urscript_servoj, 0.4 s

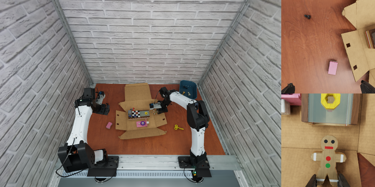R joints 22 121 92 -57 -18 -75, 368 -95 54, -5 32 -94, 99 14 -1, 31. L joints 10 74 70 -62 8 18, 294 327 203, 41 -7 -91, -17 -99 0, 85. Camera -124 64 901, 63 -1 -78, 0 -100 1
servoj([0.3890, 2.1035, 1.6074, -0.9865, -0.3160, -1.3091]) # right
rq_move(170) # right
servoj([0.1778, 1.2918, 1.2203, -1.0807, 0.1380, 0.3181]) # left
rq_move(24) # left

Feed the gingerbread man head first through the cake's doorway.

servoj([0.3971, 2.1174, 1.6104, -0.9740, -0.3287, -1.3007]) # right
rq_move(183) # right
rq_move(25) # left
